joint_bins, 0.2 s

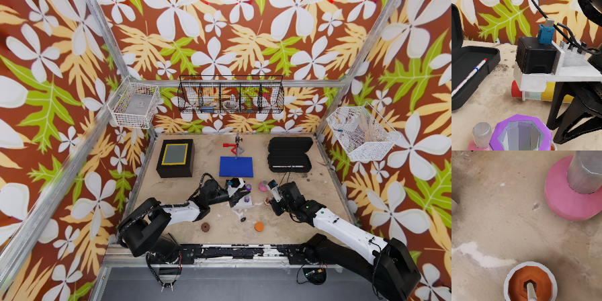R joints 33 57 27 -22 0 0, 223 -161 69, 50 32 -80, 54 -84 0, 20. L joints -44 84 27 48 30 6, 228 -28 173, 27 -95 -13, -96 -27 -3, 19. Camera -125 60 896, 63 1 -78, 0 -100 -1

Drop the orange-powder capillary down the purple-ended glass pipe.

128 130 128 130 128 128 57 128 114 140 101 128 129 16
